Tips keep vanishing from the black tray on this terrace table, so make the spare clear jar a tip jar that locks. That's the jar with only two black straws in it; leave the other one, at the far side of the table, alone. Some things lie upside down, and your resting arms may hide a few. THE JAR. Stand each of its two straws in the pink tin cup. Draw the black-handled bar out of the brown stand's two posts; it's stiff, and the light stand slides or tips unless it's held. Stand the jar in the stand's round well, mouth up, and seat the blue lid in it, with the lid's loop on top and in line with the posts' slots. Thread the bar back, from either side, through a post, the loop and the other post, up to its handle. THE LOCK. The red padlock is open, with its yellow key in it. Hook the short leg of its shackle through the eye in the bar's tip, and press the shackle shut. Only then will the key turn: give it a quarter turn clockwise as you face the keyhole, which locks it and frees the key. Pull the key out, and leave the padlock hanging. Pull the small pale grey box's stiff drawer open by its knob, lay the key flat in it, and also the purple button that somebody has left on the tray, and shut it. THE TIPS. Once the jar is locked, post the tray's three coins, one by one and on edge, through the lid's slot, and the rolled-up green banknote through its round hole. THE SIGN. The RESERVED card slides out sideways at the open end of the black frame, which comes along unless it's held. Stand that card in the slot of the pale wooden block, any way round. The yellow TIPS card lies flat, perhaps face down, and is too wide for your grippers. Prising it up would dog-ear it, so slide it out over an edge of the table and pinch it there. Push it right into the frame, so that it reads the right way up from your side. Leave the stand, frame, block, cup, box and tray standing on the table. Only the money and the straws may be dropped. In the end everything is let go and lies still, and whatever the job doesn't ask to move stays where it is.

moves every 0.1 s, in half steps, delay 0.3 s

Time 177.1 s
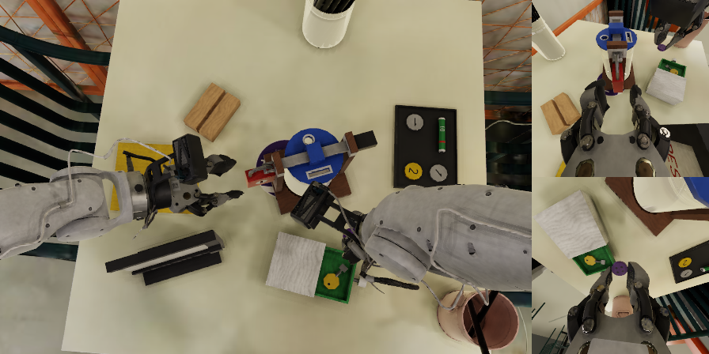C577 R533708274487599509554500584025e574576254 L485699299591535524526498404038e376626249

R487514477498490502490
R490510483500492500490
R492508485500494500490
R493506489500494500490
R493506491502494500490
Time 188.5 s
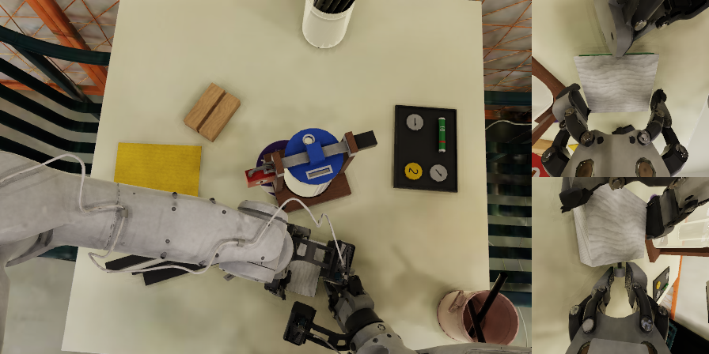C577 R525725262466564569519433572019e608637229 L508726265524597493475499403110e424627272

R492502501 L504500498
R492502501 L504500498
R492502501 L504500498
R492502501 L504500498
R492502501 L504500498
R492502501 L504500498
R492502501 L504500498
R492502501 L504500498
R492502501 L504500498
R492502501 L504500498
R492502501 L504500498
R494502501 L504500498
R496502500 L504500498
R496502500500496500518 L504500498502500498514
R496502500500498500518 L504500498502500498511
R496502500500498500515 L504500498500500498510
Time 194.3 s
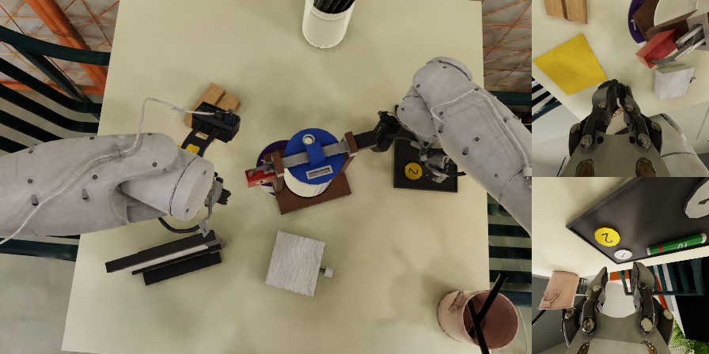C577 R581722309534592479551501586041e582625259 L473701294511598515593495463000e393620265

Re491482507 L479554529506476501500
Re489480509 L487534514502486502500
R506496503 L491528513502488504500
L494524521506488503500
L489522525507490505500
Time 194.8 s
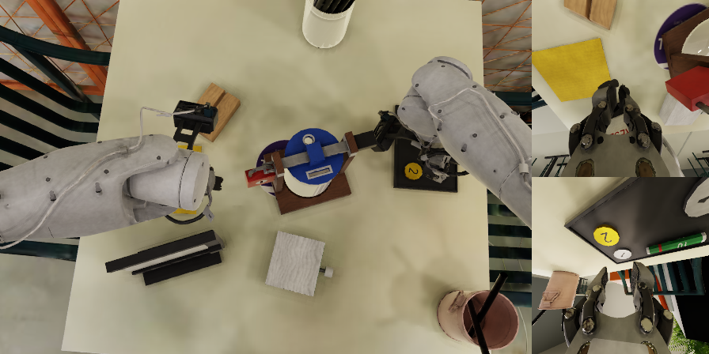C577 R581722309534592479552501586041e581622260 L468714301507598521598497482000e394627263

L492522515502492504500
Re489484507 L493518513502494502500
Re487480508 L495514509502494502500
R506496503 L497514506502494502500e511498505
R504498502 L497512508502496502500
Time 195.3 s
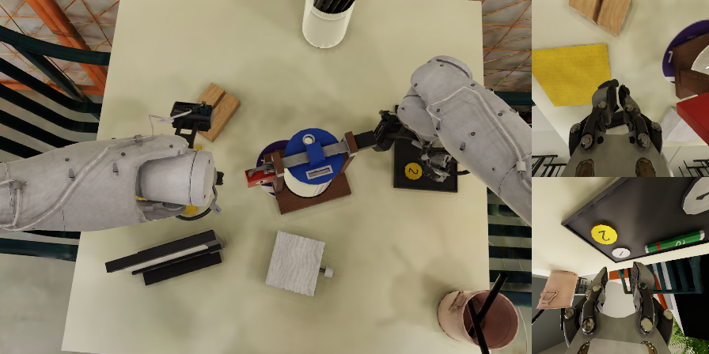C577 R582721309535591479551500586041e580621261 L467719304503597524600499491000e398623267

L495512509502496502500
L499512506502496500500
L500506502
Re494490503 Le507492505
Re494490503 Le507490505
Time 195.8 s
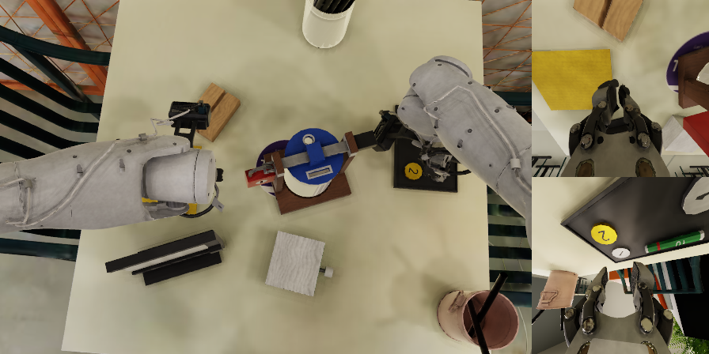C577 R582721309535591479551500586041e578619262 L466723307501597526600500496000e400624267

L498498504
hold
hold
hold
R498512502
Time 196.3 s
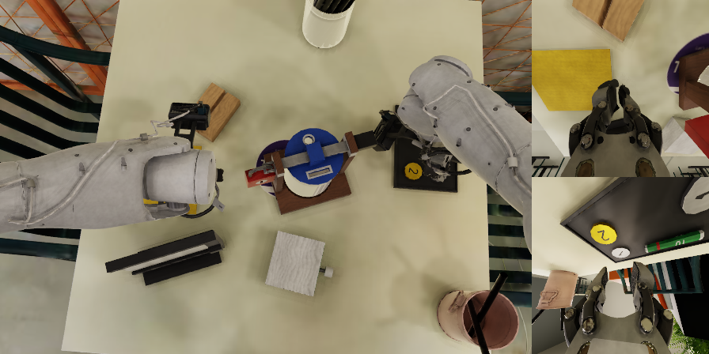C577 R582721309535591479551500586041e577618262 L466724307501597526600500497000e401624268

R498522502
R498520498
R500518500
R500518502
R500520500
R500516498
R500514498
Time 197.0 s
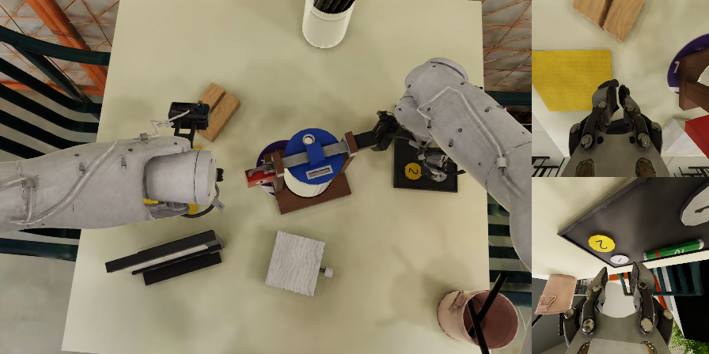C577 R582725310535591479551500586041e575620263 L466724307501597526600500497000e401624268

R500514498
R500514498
R502514498
R502508498
R502504498e494496503
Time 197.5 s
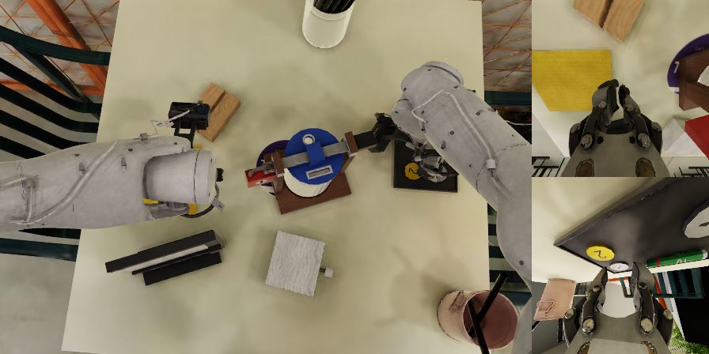C577 R581728310535591479551500586041e573624263 L466724307501597526600500497000e401624268

hold
hold
hold
hold
hold
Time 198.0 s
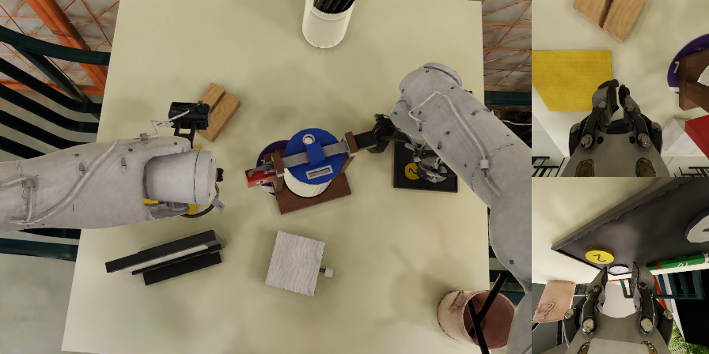C577 R581729311535591479551500586041e572624263 L466724307501597526600500497000e401624268

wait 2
R500500498
R500500498500502500460
R500500498500502500460
R500500498500500502470
R500500498500500502470
R500500498500500500470
R500480498
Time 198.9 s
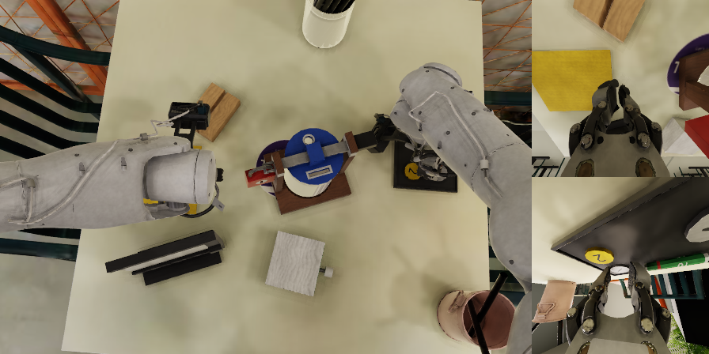C577 R581729310535591479552500586031e572624263 L466724307501597526600500497000e401624268

R500458498
R520450484500496498490
R538456465500490498490
R529476472500494498490
R516490462500492500490
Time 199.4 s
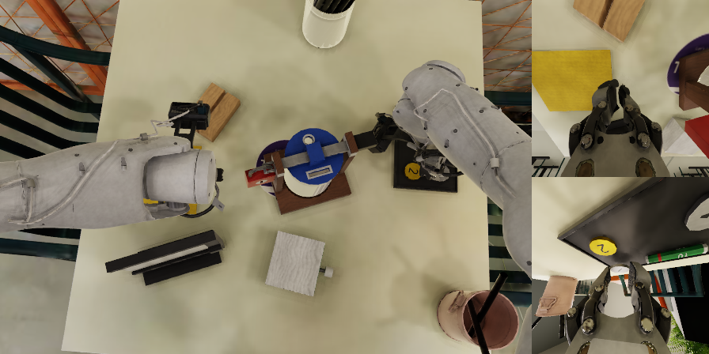C577 R581726310535591479551500586031e574621263 L466724307501597526600500497000e401624268

R511498442502484500490
R518498425500482498490
R507496455498490500490
R483498462502490504490
R466502454506484503490
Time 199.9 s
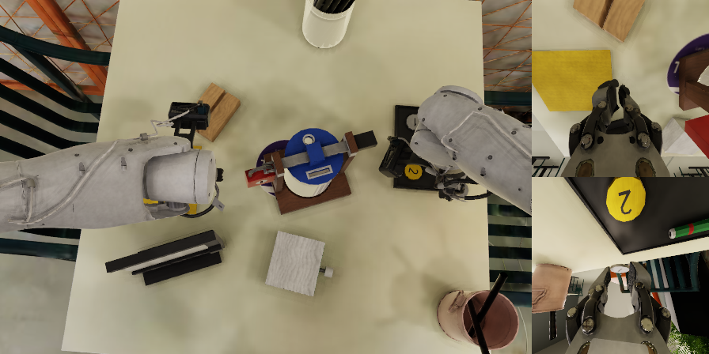C577 R588721298539591484542499591031e586610258 L466724307501597526600500497000e401624268

R456504437505480506490
R473500461502488504490
R465498472504490504490
R449498474509486505490e513504490
R433500461507482509490e515506490
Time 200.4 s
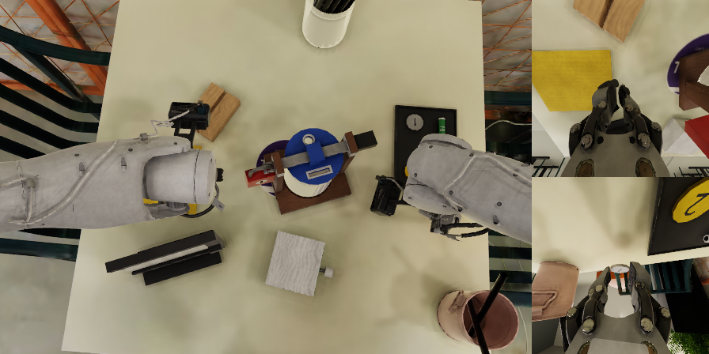C577 R582722286538592491530497595031e593605253 L466724307501597526600500497000e401624268

R457500475505490506490
R454496481505492506490
R438494485509490507490
R423492481509486511490
R450496488505490507490
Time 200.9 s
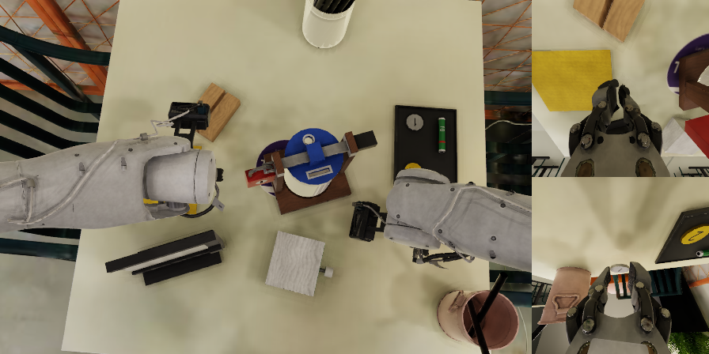C577 R572722279535594500520492598031e595605252 L466724307501597526600500497000e401624268

R452494500507494507490e496512504
R437490509511494509490e491514507
R422488507511492511490
R450490504507496505490
R451488510507498507490
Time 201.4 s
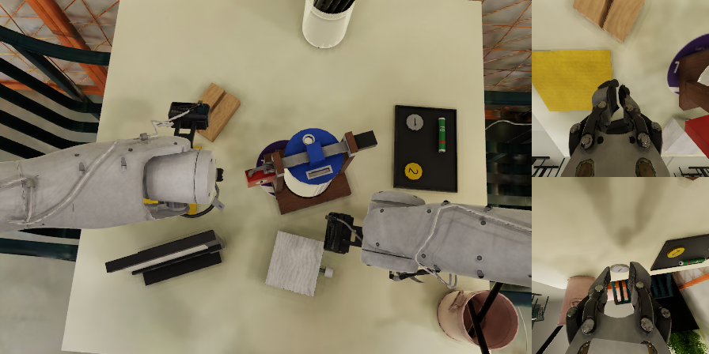C577 R558720278529595510514486598031e593606254 L466724307501597526600500497000e401624268

R440486517509498509490
R426482521511496511490
R451488512507498507490e489512507
R451484508510502513490e502512500
R441476509514506518490
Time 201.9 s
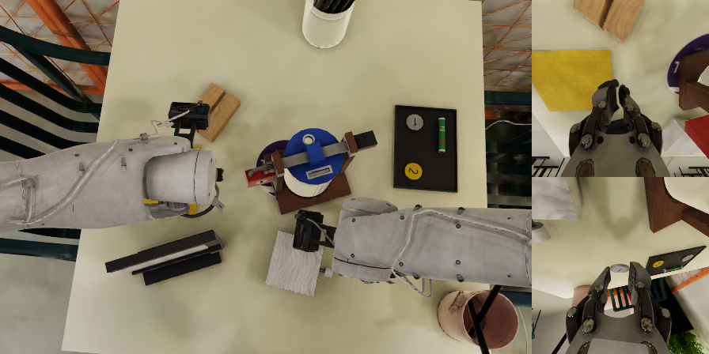C577 R545718280522596517512480597031e589607256 L466724307501597526600500497000e401624268

R439472509514504518490
R442472501517508522490
R441472493517514526490
R444480488516516530490
R447486494516516530490e520538486
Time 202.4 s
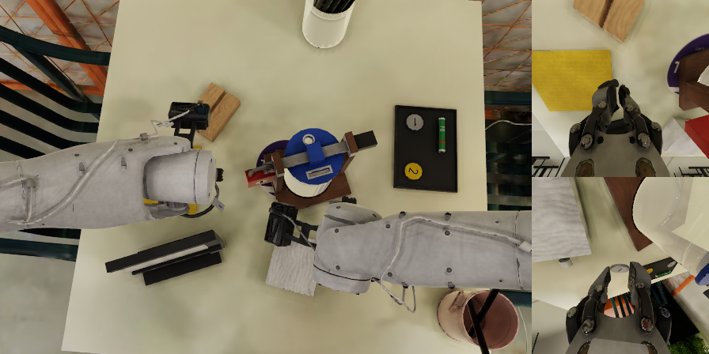C577 R529712283509595529519470593031e588610257 L466724307501597526600500497000e401624268

R453494495513518529490e518544486
R453496497512520531490
R462482502514520531490
R468466506513520529490
R475450509515520528490
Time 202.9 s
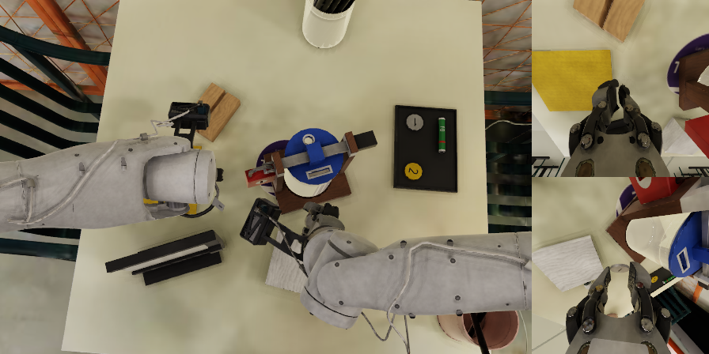C577 R516709283491590543542464583031e591616255 L466724307501597526600500497000e401624268

R481440510515520528490e533528468
R494440517515522528490e538534459
R505444524513526527490
R516452534515526524490
R521456542517526524490
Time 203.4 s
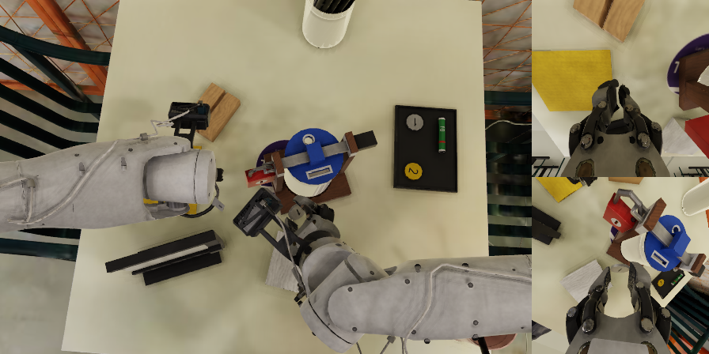C577 R509698285478578558565467569031e597623249 L466724307501597526600500497000e401624268

R531464545517528522490e528556446
R531470543514528520490e521578437
R523490522506518513490
R520492520505516511490
R521484526510518513490
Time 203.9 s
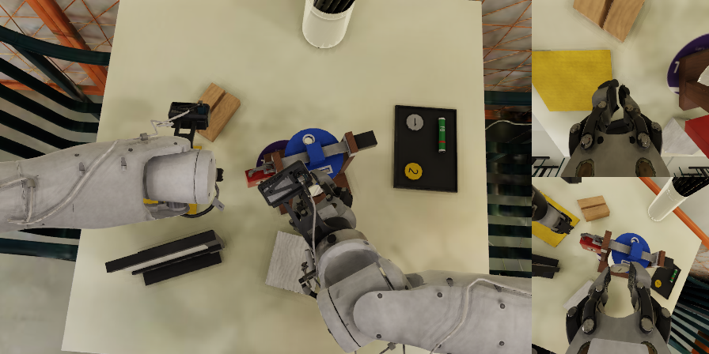C577 R513686296478563574585475547031e603631239 L466724307501597526600500497000e401624268

R523486524510518513490e498558452
R515496510505512507490
R508512503500506504490
R502516502
R502518502e493532475
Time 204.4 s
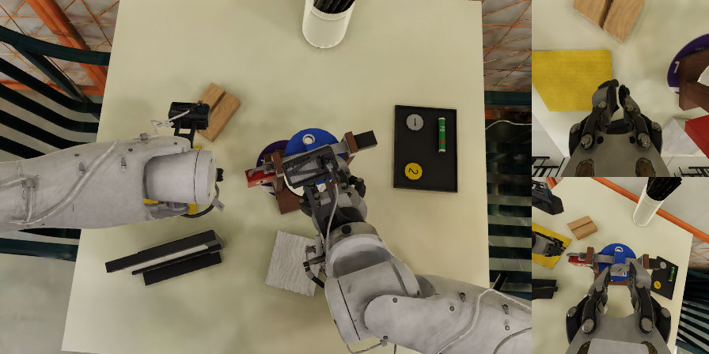C577 R518682301482555582593481533031e604644229 L466724307501597526600500497000e401624268

R500516502e491536471
R504518498
R502516500
R502512502
R502508502e492522481
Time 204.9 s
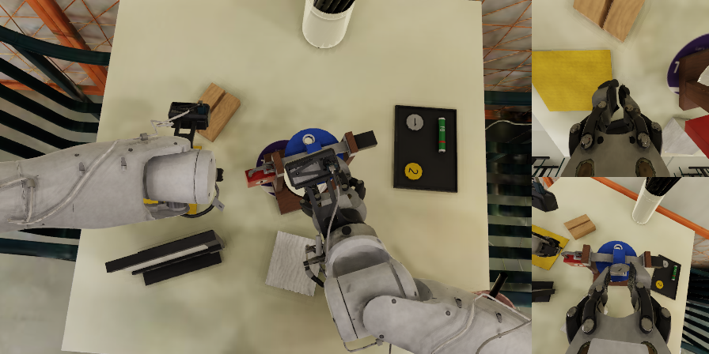C577 R518686302483554582593482532031e603650224 L466724307501597526600500497000e401624268

Re492520483
hold
hold
R502498504
R500498502
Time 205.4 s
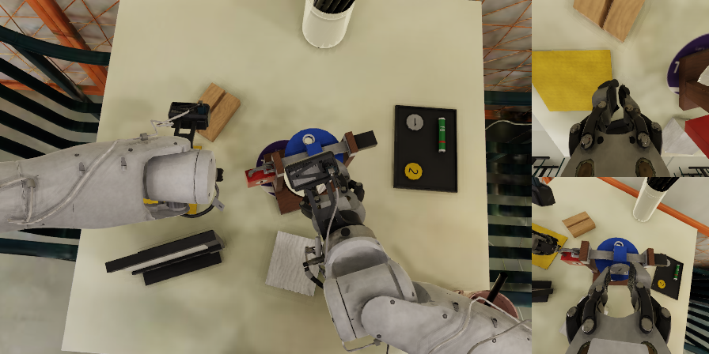C577 R518688301483555582593482532031e602653221 L466724307501597526600500497000e401624268

hold
hold
hold
hold
R500500500
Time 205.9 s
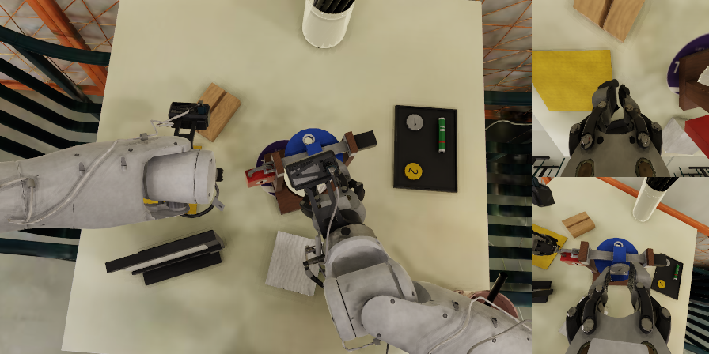C577 R518688302483555582593482531031e602654221 L466724307501597526600500497000e401624268

R500502500
R500504500
R500506500e490524479
R498508500e487530473
R500510498
R502508498
R502506500
R502506500e489522477
R502506500e487526473
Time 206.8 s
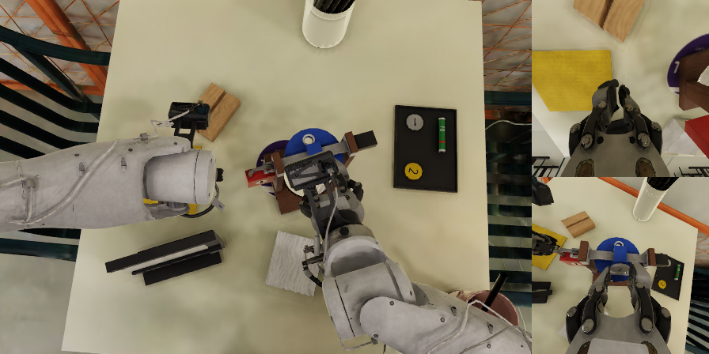C577 R518689302483555582593482531031e600658217 L466724307501597526600500497000e401624268

R502510498
R500508498
R500506500
R500506500e490516481
R500506500e490516483
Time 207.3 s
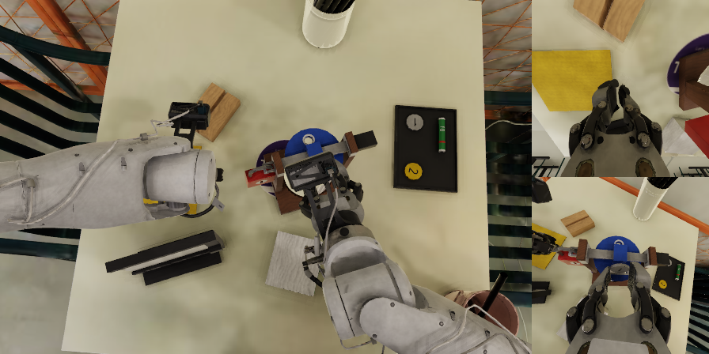C577 R518690302483555582593482531031e598661214 L466724307501597526600500497000e401624268

R502506498
hold
hold
hold
R500504500
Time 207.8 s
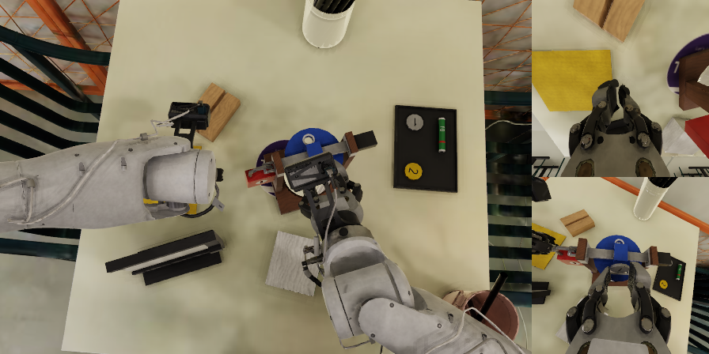C577 R518691302483554582593482531031e597663212 L466724307501597526600500497000e401624268

R500506498
R500506498
Re495506493
R500502498500500500514e495506493
R500500500498500500513
R500500500500500500511
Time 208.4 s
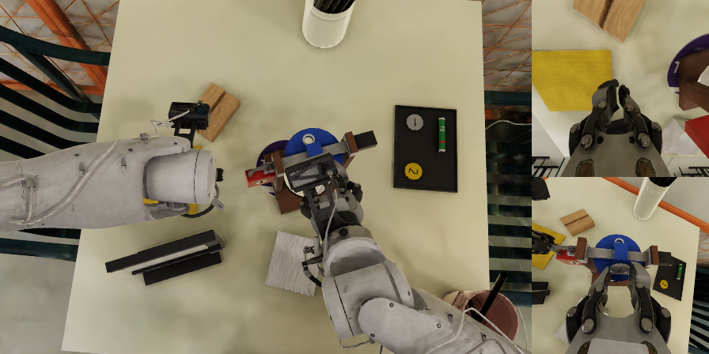C577 R518692302483554582593482531031e597663211 L466724307501597526600500497000e401624268

hold
hold
hold
hold
hold
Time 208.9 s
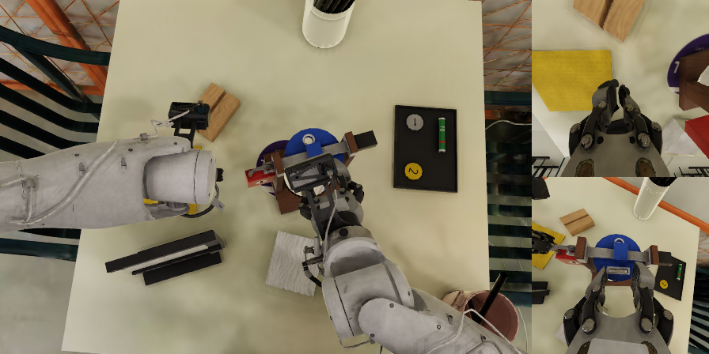C577 R518692302483554582593482531042e597663211 L466724307501597526600500497000e401624268

hold
R502476498496498500500
R504454496492498499500
R526456497485494494500
R545478493475490489500e527470509
R570492498474494485500e530466503
R577496501476496485500
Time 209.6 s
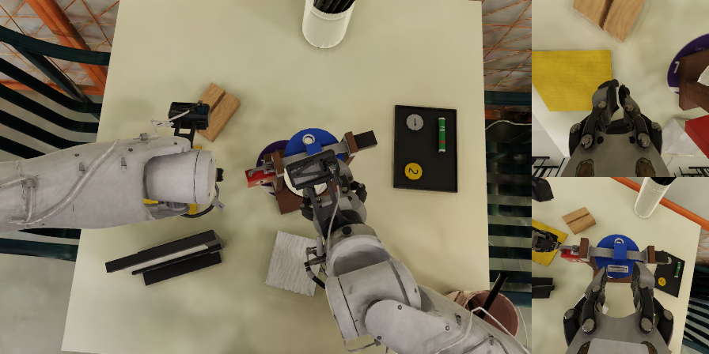C577 R519688300482560578593483534042e598662213 L466724307501597526600500497000e401624268

R563498503483498488500
R563500507485502490500
R571506502481502488500
R577506505480502486500
R576504509481502488500e527456509
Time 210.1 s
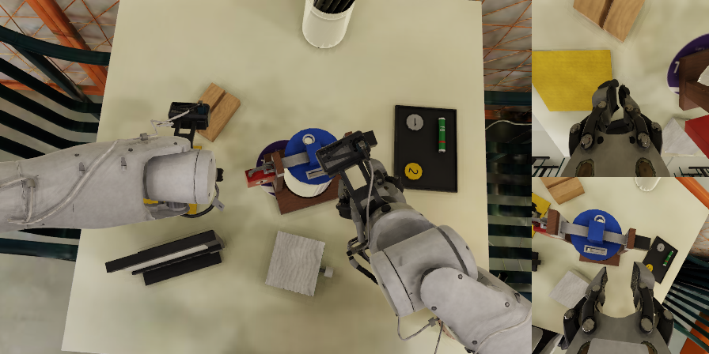C577 R532688298485576563589482543042e604654214 L466724307501597526600500497000e401624268

R578506509481504490500e525454509
R582506511481504490500
R551504506487504493500
R551502508489506495500
R563506507483504496500e515466504
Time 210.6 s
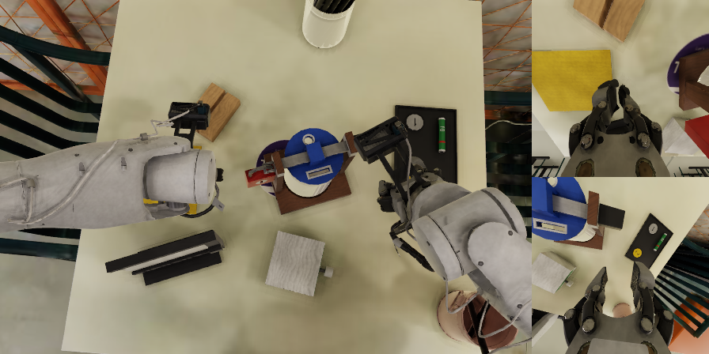C577 R551691298493589545587483546042e610645215 L466724307501597526600500497000e401624268

R580508511481506496500e517460508
R553502510489504495500
R550504512490502497500
R558510517486500498500
R573512524485506496500
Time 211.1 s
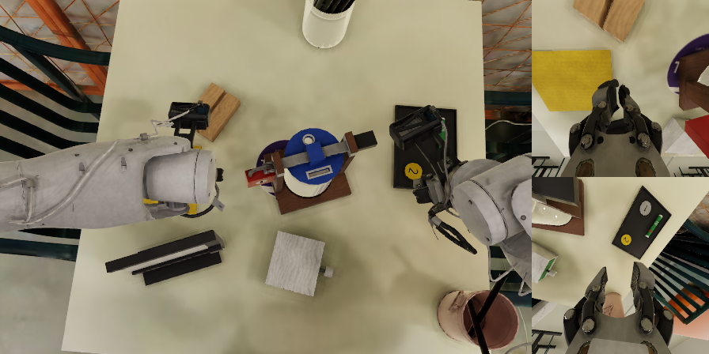C577 R565693299498595533588486545042e612639216 L466724307501597526600500497000e401624268

R542504517494504499500e506476513
R525520523490498497500e494484531
R532538535481492492500
R526536537483494494500
R503542530481490492500
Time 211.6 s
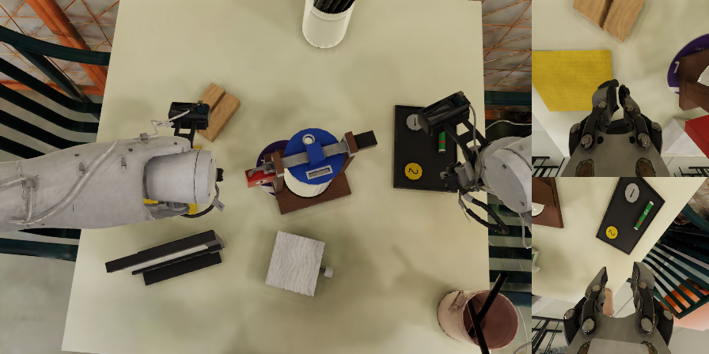C577 R577696302500597524588489545042e613637219 L466724307501597526600500497000e401624268

R487556524475484489500e454500576
R482540516483490494500e470486556
R485530512485490492500
R481536508479486490500
R476534505481486492500
